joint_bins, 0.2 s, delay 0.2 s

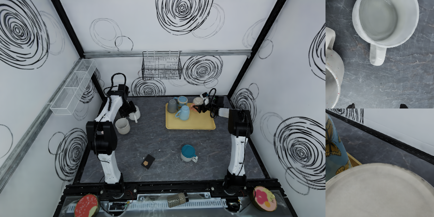R joints -6 137 90 11 -44 -20, 595 -242 64, 65 64 -41, 67 -74 -9, 89. L joints -3 112 102 -64 6 -31, 437 268 159, 28 -12 -95, 42 -87 24, 40. Camera -131 69 875, 65 -2 -76, -3 -100 0

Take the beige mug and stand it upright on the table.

129 129 126 130 131 133 128 128 128 129 128 131 125 108
